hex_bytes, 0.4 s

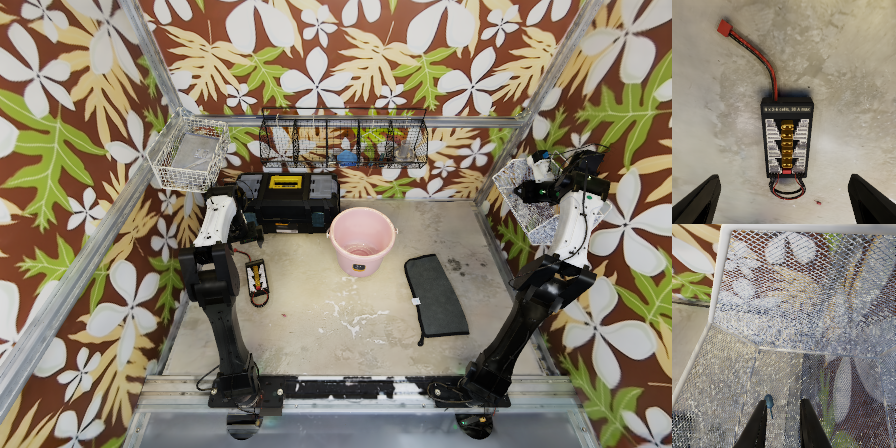R 588 606 630, -6 69 72, 99 -2 10, 20. L -300 768 519, 1 100 -2, 95 0 30, 89. Camera 894, 0 78 63, 100 0 0

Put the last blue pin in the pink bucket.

7968098488068107FDC868008008008008008000C8
